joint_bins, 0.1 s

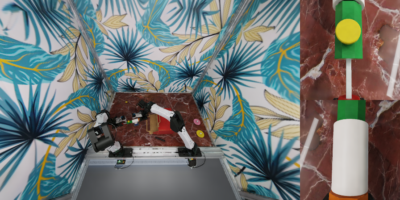R joints 51 135 122 -58 -23 -53, 279 152 96, -14 47 -87, 95 30 1, 33. L joints 29 85 53 -65 34 105, 229 323 93, 16 -53 -83, -96 -28 -1, 20. Camera -105 62 890, 63 -2 -78, -1 -100 2

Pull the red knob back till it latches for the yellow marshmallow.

128 128 128 128 128 128 0 128 128 128 128 128 128 0
